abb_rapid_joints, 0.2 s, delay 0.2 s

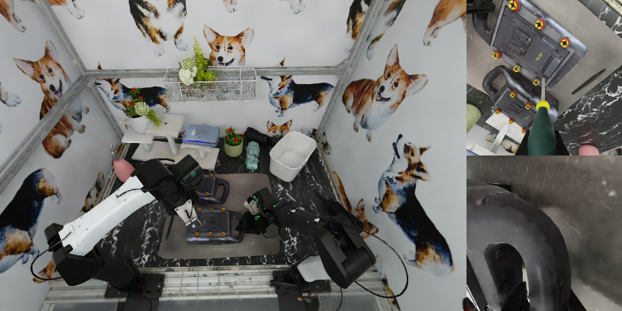R joints 28 80 34 -22 -36 35, 185 -91 39, -3 66 -75, 1 -75 -66, 32. L joints -48 88 97 -88 -3 101, 197 95 237, 18 -10 -98, -50 85 -17, 19. Camera -127 -58 880, 65 -1 -76, -2 -100 -1
T_ROB_R: MoveAbsJ [27.8,80.3,33.6,-21.7,-36.5,34.6], vmax, fine, tool0;
T_ROB_R: g_MoveTo 32.0;
T_ROB_L: MoveAbsJ [-48.3,87.7,96.6,-88.0,-3.5,100.8], vmax, fine, tool0;
T_ROB_L: g_MoveTo 18.7;

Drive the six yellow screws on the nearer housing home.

T_ROB_R: g_MoveTo 0.0;
T_ROB_L: MoveAbsJ [-53.6,83.0,90.9,-88.1,-0.7,94.4], vmax, fine, tool0;
T_ROB_L: g_MoveTo 0.1;
